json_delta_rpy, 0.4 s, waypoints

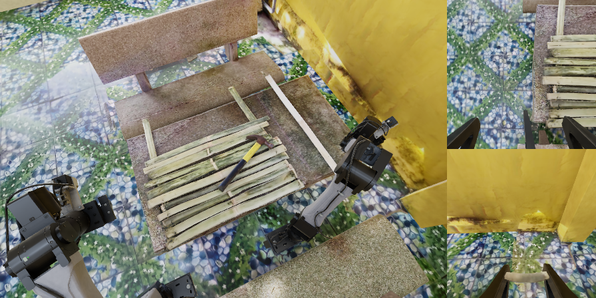R 196 -778 92, -1 -93 -36, -100 2 -3, 38. L 276 306 304, 49 0 -87, 1 -100 1, 92. Camera 17 31 927, 41 -18 -89, -41 -91 0

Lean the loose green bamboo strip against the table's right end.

{"right": {"position": {"x": -3.2, "y": 0.4, "z": -16.3}, "rotation": {"roll": 0.0, "pitch": 0.5, "yaw": -1.0}, "grip": 0.00}, "left": {"position": {"x": 0.0, "y": -0.1, "z": 0.1}}}
